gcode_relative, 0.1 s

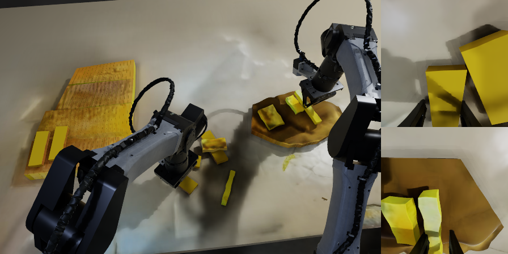R 470 -394 64, 3 -1 -100, 26 -97 1, 26. L 300 23 16, -2 1 -100, 71 -70 -2, 45. Camera 23 22 707, 53 -6 -84, -12 -99 0

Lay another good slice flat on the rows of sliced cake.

T1 G91 G1 X-0.3 Y0.1 Z0.5 A0.0 B0.0 C0.0 S26.6
T2 G91 G1 X0.0 Y0.0 Z0.0 A0.0 B0.0 C0.0 S44.8
